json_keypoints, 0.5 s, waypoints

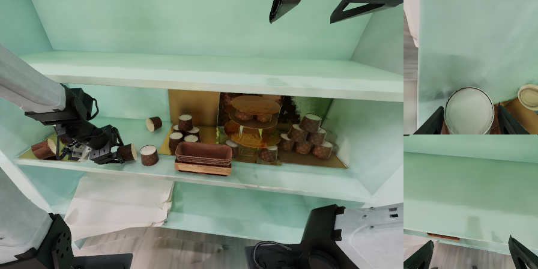R 194 -176 418, 83 -2 -55, -2 -100 2, 92. L 342 239 37, 42 -28 -86, 90 23 37, 60. Camera -94 -4 402, 82 -6 -56, -6 -100 2
{"right": {"points": [94.5, -173.1, 484.1, 195.4, -119.9, 416.8, 193.5, -231.7, 418.5]}, "left": {"points": [290.8, 271.8, 140.3, 377.9, 248.0, 51.7, 305.5, 229.5, 21.9]}}

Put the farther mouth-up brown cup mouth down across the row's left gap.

{"right": {"points": [94.5, -173.1, 484.2, 195.5, -120.0, 417.2, 193.5, -231.8, 418.7]}, "left": {"points": [289.6, 271.2, 140.0, 374.2, 246.0, 50.7, 307.4, 228.7, 23.2]}}
